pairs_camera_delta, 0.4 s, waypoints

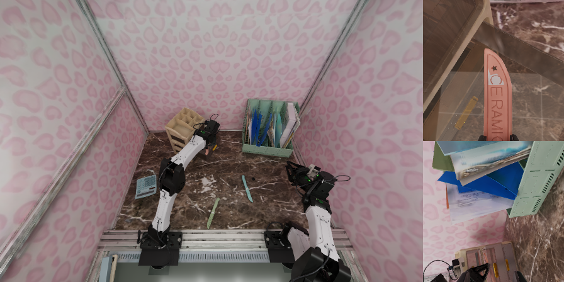R 398 126 770, -26 -56 79, 8 80 59, 33. L -30 -1 964, -7 5 100, 100 2 7, 18. Camera 898, -2 -63 -77

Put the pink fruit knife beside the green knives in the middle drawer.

R: position x=+0 y=+0 z=+0 grip=+1 | L: position x=+4 y=+10 z=+17 rotation rx=-4.1 ry=+0.8 rz=-1.7 grip=-18
